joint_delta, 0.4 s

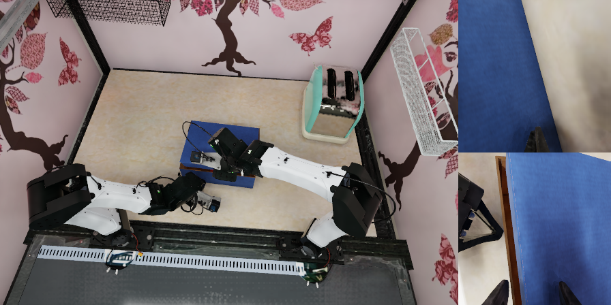R joints 57 87 64 -35 3 -33, 215 10 132, 33 41 -85, 94 -8 33, 44. L joints -63 77 19 13 -24 68, 194 64 38, 65 -41 -65, -54 35 -76, 0. Camera -184 -35 915, 50 1 -87, 6 -100 2

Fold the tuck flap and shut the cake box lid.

R506508494487503507500
